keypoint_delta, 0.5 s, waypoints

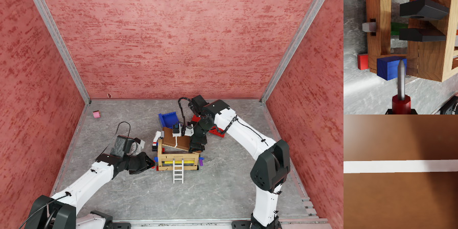R 90 715 427, -34 94 -1, -2 0 100, 82. L -82 773 345, 67 70 25, 71 -70 5, 14. Camera 885, 1 77 64, 100 -1 0

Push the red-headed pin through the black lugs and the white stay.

R500500500499500540501500459 L499492505492505503513486506
